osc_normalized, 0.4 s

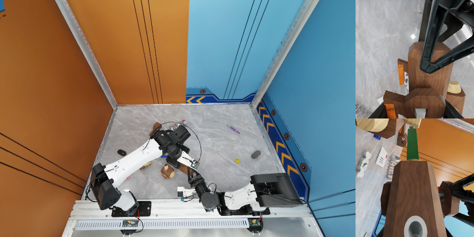R 152 -8 136, 91 40 -7, -7 33 94, 52. L 188 35 180, 4 -33 -94, -80 55 -23, 61. Camera -113 53 892, 63 0 -78, -1 -100 -2

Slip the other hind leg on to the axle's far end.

[0.000, 0.000, 0.006, 0.005, 0.000, 0.000, 0.75, 0.001, -0.018, -0.057, 0.000, 0.000, 0.000, 0.56]
